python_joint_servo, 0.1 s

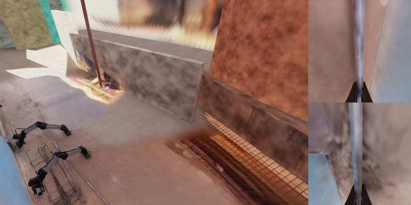R joints -19 151 131 -39 -11 75, 603 -481 21, 54 2 -84, -84 1 -54, 8. L joints 13 152 134 -38 8 -81, 628 425 20, 56 -2 -83, 83 2 56, 8. Camera 371 1959 1760, -62 -56 -54, -67 74 0
right.servo_j([-0.326, 2.639, 2.290, -0.679, -0.188, 1.306])
right.gripper.move(0.008)
left.servo_j([0.218, 2.661, 2.341, -0.668, 0.148, -1.406])
left.gripper.move(0.008)

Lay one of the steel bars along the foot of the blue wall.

right.servo_j([-0.318, 2.667, 2.350, -0.663, -0.187, 1.318])
right.gripper.move(0.000)
left.servo_j([0.217, 2.693, 2.402, -0.677, 0.128, -1.414])
left.gripper.move(0.000)
